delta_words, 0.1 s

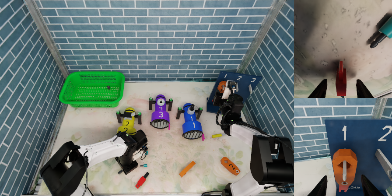R 396 684 593, 18 18 97, 98 -1 -18, 56. L -103 862 262, -9 99 -6, 61 0 -79, 46. Camera 886, 0 78 63, 100 0 0

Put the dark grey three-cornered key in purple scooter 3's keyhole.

R right 3 up 7 near 45 tipnear 8 ccw 7 tipright 1 open 1 L right 1 down 10 tipright 1 close 1
